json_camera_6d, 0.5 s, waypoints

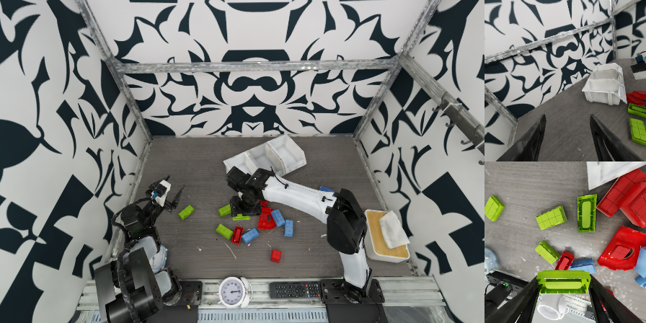R -4 197 822, -23 57 79, 96 2 26, 63. L -243 79 785, 47 -71 52, 84 54 -2, 63. Camera 884, -1 -61 -79
{"right": {"position": [-0.004, 0.197, 0.822], "rotation": [-0.132, -0.820, 0.558, 0.965, 0.023, 0.262], "gripper": 0.063}, "left": {"position": [-0.243, 0.079, 0.785], "rotation": [0.275, -0.447, -0.851, 0.839, 0.544, -0.015], "gripper": 0.063}}

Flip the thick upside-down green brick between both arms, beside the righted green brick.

{"right": {"position": [-0.002, 0.176, 0.785], "rotation": [-0.155, -0.892, 0.424, 0.759, 0.167, 0.629], "gripper": 0.052}, "left": {"position": [-0.171, 0.109, 0.767], "rotation": [0.209, -0.377, -0.902, 0.664, 0.732, -0.152], "gripper": 0.063}}
